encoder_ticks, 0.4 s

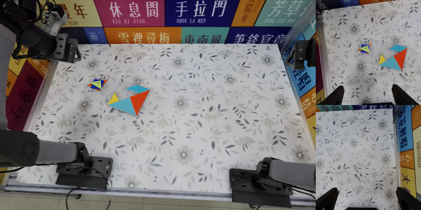R joints -12 76 99 -84 -6 -11, 276 -349 316, 47 1 -88, 1 -100 -1, 92. L joints 8 78 94 -82 5 11, 282 340 291, 41 -2 -91, -6 -100 -1, 78. Camera -92 1 726, 45 8 -89, 9 -99 -4
1910,2916,3169,1090,1984,1924,92,2138,2932,3122,1113,2101,2174,78

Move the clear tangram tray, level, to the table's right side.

1910,2916,3169,1090,1984,1924,92,2067,2977,3033,1190,2069,2141,63
